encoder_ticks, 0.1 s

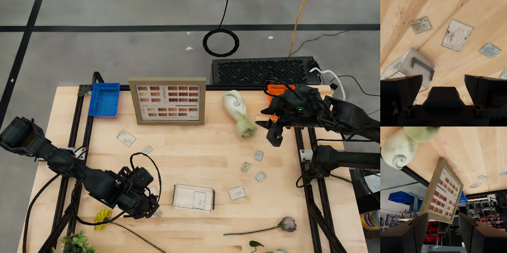R joints -24 47 51 -45 0 1, 109 -225 251, 32 67 -67, -90 43 0, 36. L joints -27 91 56 -38 -24 -69, -96 145 102, 23 -43 -87, 73 67 -13, 63. Camera -275 -10 1047, 40 2 -91, 1 -100 -1
1773,2583,2623,1539,2051,2061,36,1743,3078,2682,1613,1772,1268,63

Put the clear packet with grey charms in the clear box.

1773,2583,2623,1539,2051,2061,36,1721,3059,2621,1667,1744,1304,64
